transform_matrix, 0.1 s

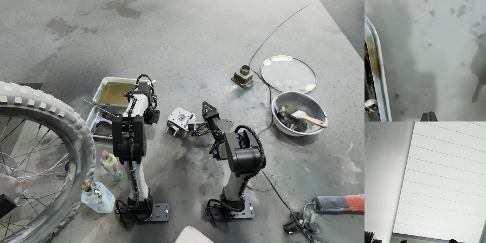R 421 -101 177, 95 30 4, -11 22 97, 33. L 406 160 73, 15 -7 -99, -23 -97 4, 0. Camera -190 20 968, 56 -1 -83, -3 -100 -1
right matrix: -0.284 -0.111 0.952 0.421 0.926 0.224 0.302 -0.101 -0.247 0.968 0.039 0.177; gripper: 0.033
left matrix: 0.962 -0.227 0.154 0.406 -0.218 -0.973 -0.074 0.160 0.166 0.038 -0.985 0.073; gripper: 0.000

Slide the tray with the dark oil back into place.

right gripper: 0.034
left matrix: 0.968 -0.201 0.152 0.411 -0.197 -0.979 -0.041 0.166 0.157 0.010 -0.988 0.045
